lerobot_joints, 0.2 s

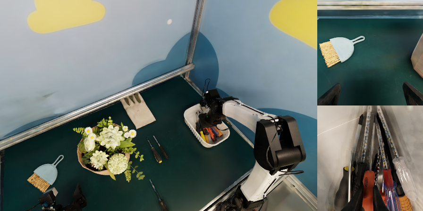R joints -17 109 73 -46 -1 3, 358 -416 37, 13 -4 -99, -34 -94 -1, 17. L joints 0 88 22 42 3 -1, 381 295 74, 90 -6 -43, -5 -100 3, 92. Camera 155 2 762, 50 -29 -82, -50 -87 1
{"right_j1.pos": -17.1, "right_j2.pos": 108.9, "right_j3.pos": 73.4, "right_j4.pos": -46.2, "right_j5.pos": -0.9, "right_j6.pos": 2.5, "right_grip.pos": 18, "left_j1.pos": -0.3, "left_j2.pos": 88.2, "left_j3.pos": 21.6, "left_j4.pos": 41.5, "left_j5.pos": 3.2, "left_j6.pos": -0.5, "left_grip.pos": 100}

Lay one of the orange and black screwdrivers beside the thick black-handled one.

{"right_j1.pos": -16.9, "right_j2.pos": 106.4, "right_j3.pos": 77.9, "right_j4.pos": -54.2, "right_j5.pos": -0.1, "right_j6.pos": 2.7, "right_grip.pos": 12, "left_j1.pos": -0.3, "left_j2.pos": 88.2, "left_j3.pos": 21.6, "left_j4.pos": 41.5, "left_j5.pos": 3.2, "left_j6.pos": -0.5, "left_grip.pos": 100}
